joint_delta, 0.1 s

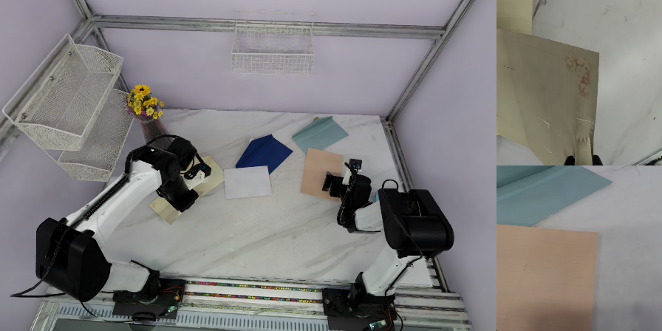R joints 2 104 25 53 5 5, 408 -307 38, 90 -7 -44, -9 -100 -3, 94. L joints -19 81 66 -72 3 18, 227 215 127, 2 -7 -100, -61 -79 4, 8. Camera -88 11 848, 54 3 -84, 6 -100 0

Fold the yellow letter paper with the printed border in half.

L615570590411546642492
